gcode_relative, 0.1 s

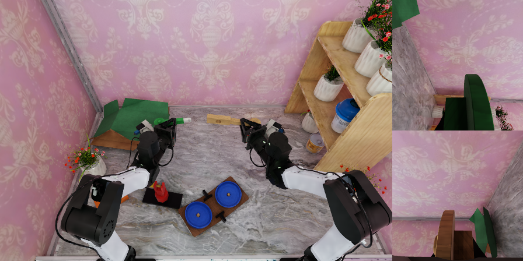R 449 -105 229, 90 44 -1, 0 0 -100, 17. L 461 156 218, 93 -36 -4, 5 0 100, 17. Camera -117 69 891, 62 0 -78, 0 -100 0

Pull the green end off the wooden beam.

T1 G91 G1 X-0.2 Y0.5 Z0.0 A0.0 B0.0 C0.0 S11.0
T2 G91 G1 X-0.1 Y-0.5 Z-0.2 A0.1 B0.0 C-0.2 S12.4
